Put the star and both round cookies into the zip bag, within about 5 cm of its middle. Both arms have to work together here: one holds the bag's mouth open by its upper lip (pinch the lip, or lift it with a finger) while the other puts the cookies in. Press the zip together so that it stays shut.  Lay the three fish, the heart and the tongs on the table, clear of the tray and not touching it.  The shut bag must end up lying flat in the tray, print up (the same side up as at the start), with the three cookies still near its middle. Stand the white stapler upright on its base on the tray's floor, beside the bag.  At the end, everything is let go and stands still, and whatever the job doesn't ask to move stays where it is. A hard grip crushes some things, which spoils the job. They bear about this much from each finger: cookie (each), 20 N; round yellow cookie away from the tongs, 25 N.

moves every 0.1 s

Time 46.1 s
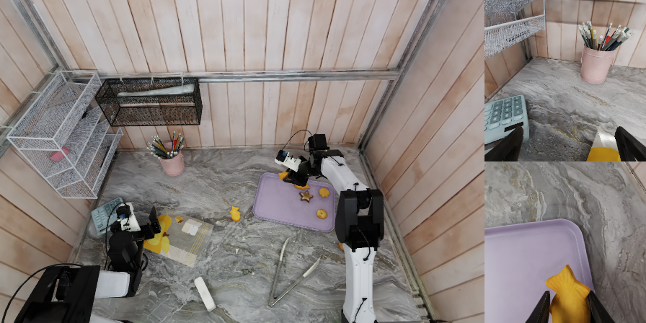C550 R534705401447579532542491590036 L404694358483519597598495518093

R500502500
R500503500
R500503500
R500503500
R500503500
R500503500
R500503500
R500503500
R500503500
R490502498500497500500
R481502495500496500500
R467501491500493500500
R458501489500491500500
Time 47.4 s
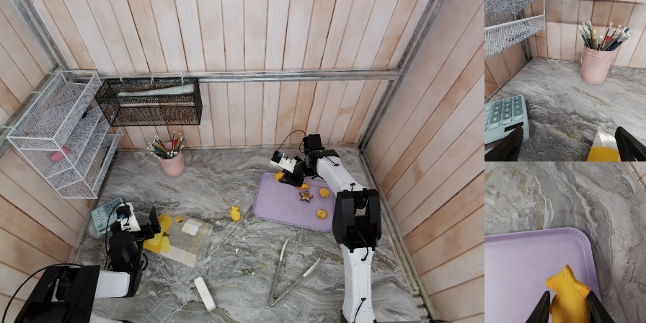C550 R530705400446579531539491592036 L404694358483519597598495518093

R460501489500491501500
R461500490500492501500
R463500491500492501500
R461500491500492501500
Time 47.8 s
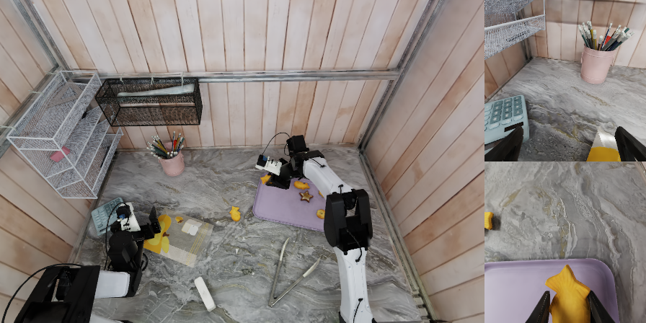C550 R515704396443578525528490595036 L404694358483519597598495518093

R458502490499491500500
R456506488498491500500
R458510487497491500500
R460515485496491499500
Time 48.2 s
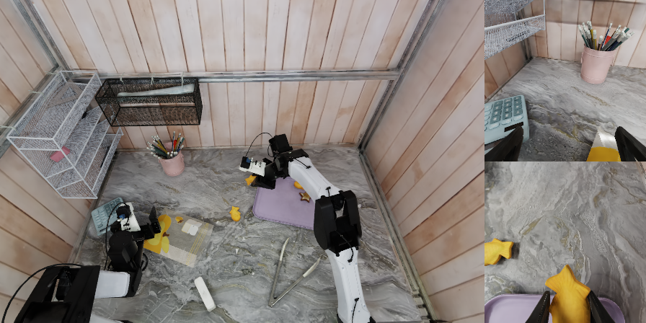C550 R500701392440577521518488598036 L404694358483519597598495518093

R460516486495492499500
R465516488495493499500
R471525488494494498500
R480532488492496497500
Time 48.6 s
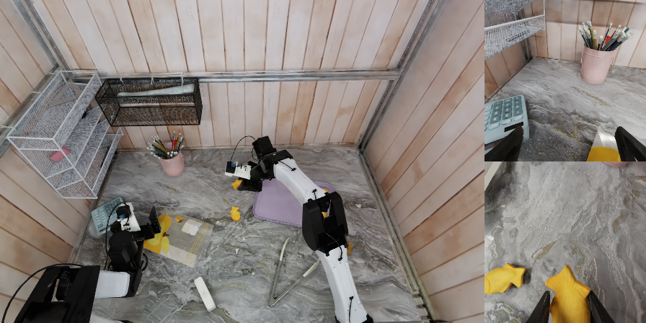C550 R488703389439578514509489599036 L404694358483519597598495518093

R488534490492497497500
R496535492492499497500
R500531494493500498500
R501527496494500498500
